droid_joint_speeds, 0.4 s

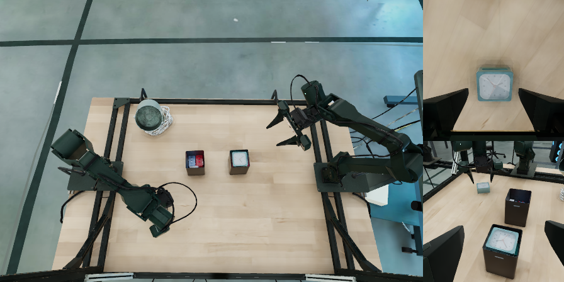R joints -48 63 45 -33 -64 -48, 84 -188 249, -37 86 -34, 92 40 0, 69. L joints -34 95 53 -48 0 -65, -156 248 51, -1 0 -100, 87 49 -1, 79. Camera -302 38 1056, 41 -1 -91, 0 -100 1

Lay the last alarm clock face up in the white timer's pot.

[0.00, 0.00, 0.00, 0.00, 0.00, 0.00, 0.13, 0.00, 0.04, -0.05, 0.09, 0.00, 0.00, 0.00]
